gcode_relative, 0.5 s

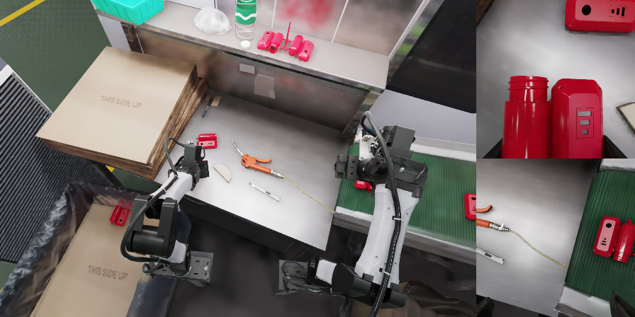R 276 -277 319, 52 -1 -86, -2 -100 0, 91. L 361 245 61, 56 13 -82, 24 -97 0, 71. Camera -106 35 962, 51 4 -86, 9 -100 2

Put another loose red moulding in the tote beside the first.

T1 G91 G1 X0.0 Y0.0 Z0.0 A0.0 B0.0 C0.0 S91.8
T2 G91 G1 X-83.9 Y36.8 Z10.5 A-2.2 B1.9 C-10.8 S60.0
